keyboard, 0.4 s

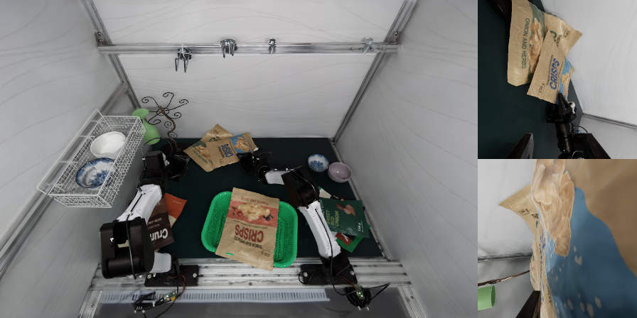R 4 844 715, -63 30 72, 27 95 -15, 28. L -238 682 546, 35 46 81, 32 -88 36, 42. Camera 885, 0 77 64, 100 0 0

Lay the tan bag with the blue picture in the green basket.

R> w1 x8 L> x1
